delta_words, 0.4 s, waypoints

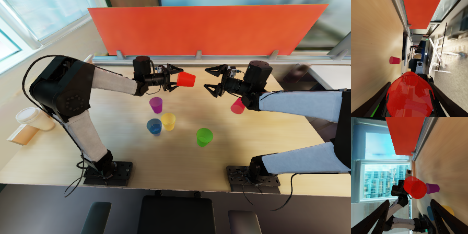R 138 326 444, -80 11 58, 11 99 -3, 82. L 15 353 493, 95 13 28, 11 -99 7, 74. Camera 567, -2 82 58, 100 2 0

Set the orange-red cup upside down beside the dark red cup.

R left 12 up 12 away 7 tipaway 1 cw 1 tipleft 5 open 1 L right 4 up 30 near 7 tipaway 3 ccw 1 tipright 5 close 5
